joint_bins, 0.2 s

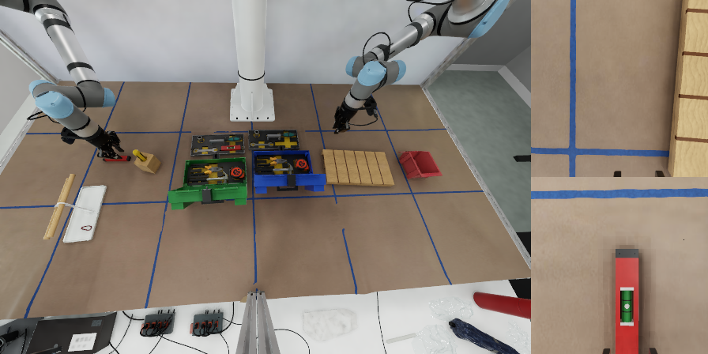R joints 54 -106 102 -56 124 137, 364 -637 51, 0 0 -100, -100 2 0, 36. L joints -33 -80 -126 -105 -113 -157, 291 419 124, 0 0 -100, 100 0 0, 31. Camera 856 -3 807, -42 7 -91, 6 100 5

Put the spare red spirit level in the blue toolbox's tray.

129 128 127 129 128 127 106 128 128 128 128 128 128 90
